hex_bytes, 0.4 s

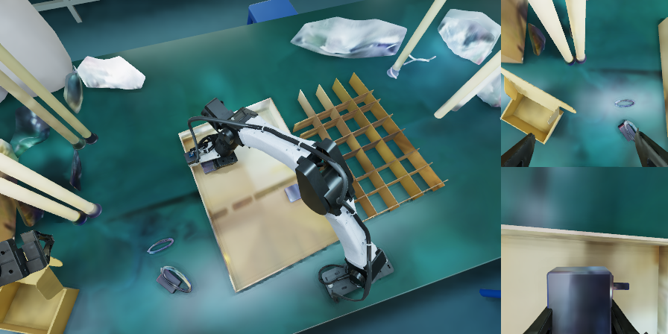R -120 753 370, -46 89 -3, -43 -19 88, 46. L -418 498 63, -16 87 46, 94 -1 35, 92. Camera 819, 0 91 42, 100 0 0

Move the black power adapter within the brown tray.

7DC9AFA327E6828730FCF800800800800800800000
